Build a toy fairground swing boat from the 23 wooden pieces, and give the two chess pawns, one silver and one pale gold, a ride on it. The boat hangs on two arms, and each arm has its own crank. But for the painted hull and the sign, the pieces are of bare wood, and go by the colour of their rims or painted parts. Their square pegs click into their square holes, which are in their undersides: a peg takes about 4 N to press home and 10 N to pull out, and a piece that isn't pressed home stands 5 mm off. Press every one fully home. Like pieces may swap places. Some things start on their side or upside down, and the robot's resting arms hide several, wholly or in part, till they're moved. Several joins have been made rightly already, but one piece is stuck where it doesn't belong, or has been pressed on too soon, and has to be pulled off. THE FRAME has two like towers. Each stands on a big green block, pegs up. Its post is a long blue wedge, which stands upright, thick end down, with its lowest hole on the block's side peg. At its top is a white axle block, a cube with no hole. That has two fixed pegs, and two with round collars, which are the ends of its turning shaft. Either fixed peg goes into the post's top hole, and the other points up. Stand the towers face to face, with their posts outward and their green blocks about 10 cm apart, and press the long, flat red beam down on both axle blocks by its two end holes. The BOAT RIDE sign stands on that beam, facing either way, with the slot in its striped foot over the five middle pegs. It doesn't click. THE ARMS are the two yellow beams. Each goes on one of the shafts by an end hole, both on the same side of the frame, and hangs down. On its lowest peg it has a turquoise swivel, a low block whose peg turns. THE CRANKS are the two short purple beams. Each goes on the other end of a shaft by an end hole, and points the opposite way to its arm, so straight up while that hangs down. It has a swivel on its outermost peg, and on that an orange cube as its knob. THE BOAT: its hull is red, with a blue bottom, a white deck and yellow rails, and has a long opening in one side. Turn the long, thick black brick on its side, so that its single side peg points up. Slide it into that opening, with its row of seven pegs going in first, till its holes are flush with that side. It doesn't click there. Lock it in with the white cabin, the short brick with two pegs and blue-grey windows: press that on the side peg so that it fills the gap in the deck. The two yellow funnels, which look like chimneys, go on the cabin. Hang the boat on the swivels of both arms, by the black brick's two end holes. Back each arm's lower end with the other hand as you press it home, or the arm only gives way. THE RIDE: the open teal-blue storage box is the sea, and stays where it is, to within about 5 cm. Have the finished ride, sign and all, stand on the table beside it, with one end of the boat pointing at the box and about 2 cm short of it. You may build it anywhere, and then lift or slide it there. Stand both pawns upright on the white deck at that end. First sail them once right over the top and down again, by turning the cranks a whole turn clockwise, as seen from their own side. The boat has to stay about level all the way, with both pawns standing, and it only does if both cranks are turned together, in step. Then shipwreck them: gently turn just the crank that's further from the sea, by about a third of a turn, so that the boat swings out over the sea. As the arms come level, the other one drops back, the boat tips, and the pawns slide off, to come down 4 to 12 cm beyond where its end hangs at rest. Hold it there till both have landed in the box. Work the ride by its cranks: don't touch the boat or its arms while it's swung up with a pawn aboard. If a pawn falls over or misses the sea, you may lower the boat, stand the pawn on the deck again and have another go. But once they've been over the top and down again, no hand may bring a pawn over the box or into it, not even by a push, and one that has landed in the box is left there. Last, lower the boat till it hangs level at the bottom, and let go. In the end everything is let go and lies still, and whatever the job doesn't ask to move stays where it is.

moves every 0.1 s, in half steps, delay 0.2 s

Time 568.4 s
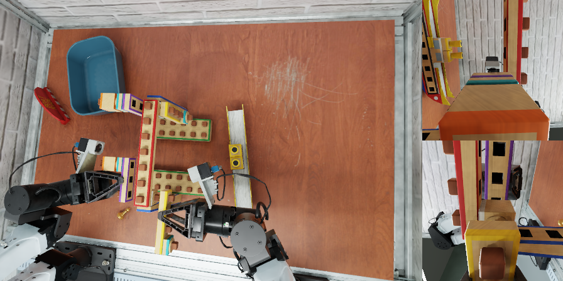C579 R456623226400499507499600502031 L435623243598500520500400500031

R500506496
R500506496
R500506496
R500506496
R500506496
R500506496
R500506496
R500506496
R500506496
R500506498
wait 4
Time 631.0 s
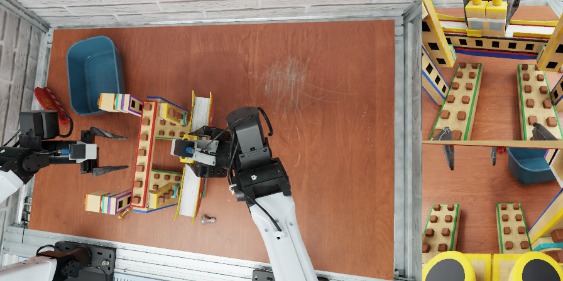C579 R466637261414549515515496599063 L425640258592539504502505400067

L509502489488504497500
L509502487488504497500
L507502490488504497500
L507502490488502497500
R498502498 L507502490490502497500
R494502498 L509502489490504497500
R492500501 L509504487488504497500
R490498501504500500490 L507502490488504497500
R490496501506500500490 L507502490488504497500
R490496503508500499490 L507502490488502497500
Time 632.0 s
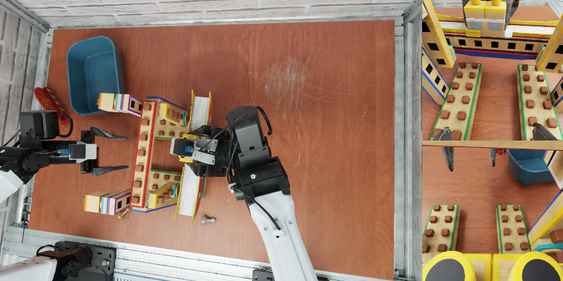C579 R465637261414549514514496599063 L425640258592539504502505400067

R494496502508502497490 L509502491490502497500
R496496502508502497490 L509502491490502497500
R496496502508502497490 L507502490488504497500
R496496502508502497490 L507502488488504497500
R496496502508502497490 L507502488488504497500
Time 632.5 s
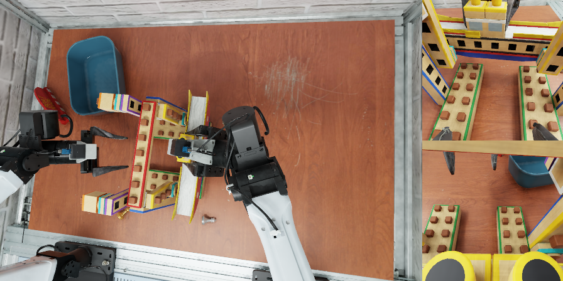C579 R464637261414548514514495599063 L425640258592539504502505400067

R496496500508500497490 L509502489488504497500
R498496502508500497490 L509502491490504497500
R498496502508500497490 L509502491490504497500
R498496500508500497490 L509502491490504497500
R498496500508500497490 L507502490490502497500
R498496502508500497490 L507502490490504497500
R498496502508500497490 L507502492490502497500
R498496500508500497490 L507502492490502497500
R498496500508500497490 L508500493492502497500
